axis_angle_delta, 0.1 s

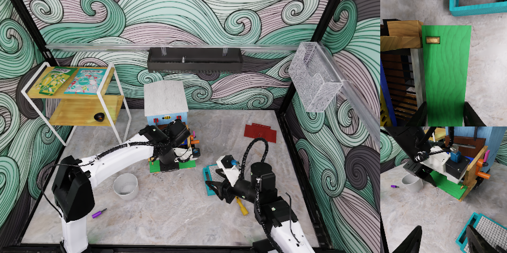R 223 -142 206, 54 75 -38, 78 -62 -12, 56. L 314 10 143, 26 -9 -96, -96 -16 -24, 44. Camera -124 -68 885, 65 1 -76, 1 -100 0

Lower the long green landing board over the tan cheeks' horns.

right position: 0.0 0.0 0.0; rotation: -0.27 0.96 -0.06 0.1; gripper: 5.7
left gripper: 0.3
